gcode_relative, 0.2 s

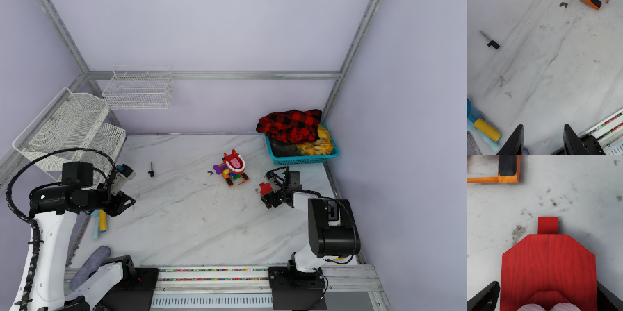R 336 -254 26, 49 31 -82, 52 -85 -1, 91. L 205 283 251, 43 -25 -87, -50 -87 0, 39. Camera -105 -70 883, 62 -1 -79, -1 -100 1

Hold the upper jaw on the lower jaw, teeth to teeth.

T1 G91 G1 X0.0 Y0.0 Z0.0 A0.0 B0.0 C0.0 S91.6
T2 G91 G1 X0.0 Y0.0 Z0.0 A0.0 B0.0 C0.0 S38.4
